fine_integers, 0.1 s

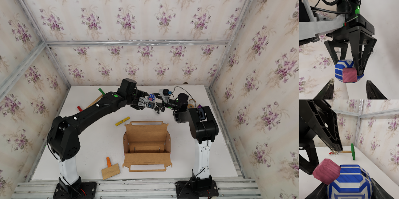R 450 -86 191, 30 95 5, 95 -30 10, 60. L 415 -54 226, 48 -65 -59, -62 24 -75, 51. Camera -141 -57 885, 65 -1 -76, -1 -100 1
44959,-8628,19090,-13501,-10998,-15300,5974,41484,-5391,22553,-12911,23734,-13511,5086

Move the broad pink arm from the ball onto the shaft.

44961,-8628,19095,-13500,-10999,-15301,1894,41758,-6706,22310,-12933,23647,-13705,5220
